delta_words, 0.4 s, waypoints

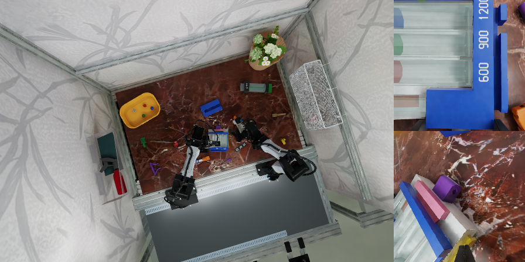R 218 1342 62, -74 65 19, 62 54 57, 0. L 71 1321 -24, 49 87 -7, 1 -9 -100, 59. Camera 1378, 0 100 5, 100 0 0

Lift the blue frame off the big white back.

R up 6 tipaway 0 open 1 L left 3 up 25 near 2 tipaway 1 ccw 2 close 12
